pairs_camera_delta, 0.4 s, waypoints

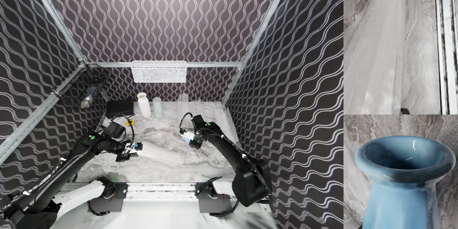R 145 186 730, -12 48 87, 45 -75 48, 56. L -199 225 606, 54 54 65, 1 77 -64, 4. Camera 800, 0 -63 -78

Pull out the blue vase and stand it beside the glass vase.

R: position x=-95 y=-108 z=+8 rotation rx=+17.0 ry=-1.9 rz=+34.4 grip=-40 | L: position x=+112 y=+30 z=+51 rotation rx=+0.5 ry=+15.2 rz=-12.3 grip=-4
